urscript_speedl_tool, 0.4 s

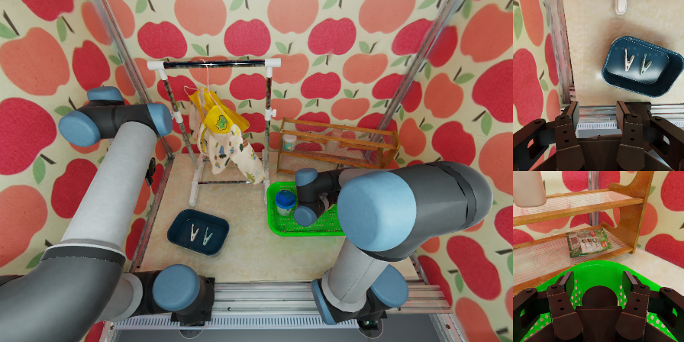R 336 766 535, 64 39 66, 72 -1 -69, 56. L -404 560 435, 1 97 -26, 100 0 1, 44. Camera 893, -1 76 65, 100 2 0

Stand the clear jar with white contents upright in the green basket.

speedl(in_tool([0.149, -0.096, 0.098, 0.74, 0.04, -0.37]), a=5) # right
rq_move(23) # right
speedl(in_tool([0.000, 0.000, 0.000, 0.00, 0.00, 0.00]), a=5) # left
rq_move(123) # left
